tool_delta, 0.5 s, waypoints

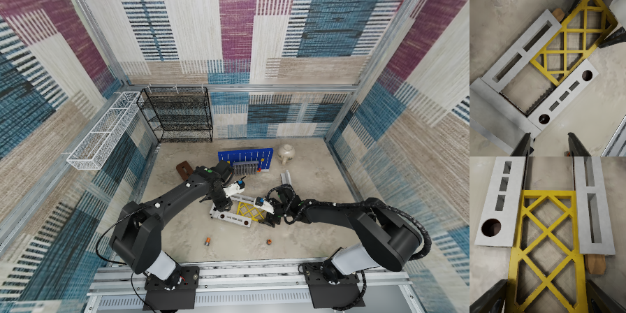R 119 781 288, -64 75 16, 24 0 97, 77. L -48 694 292, 25 97 -1, 49 -13 -86, 40. Camera 799, -1 77 63, 100 1 0

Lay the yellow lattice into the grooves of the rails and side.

R500500500499500500459 L485452500515486444501
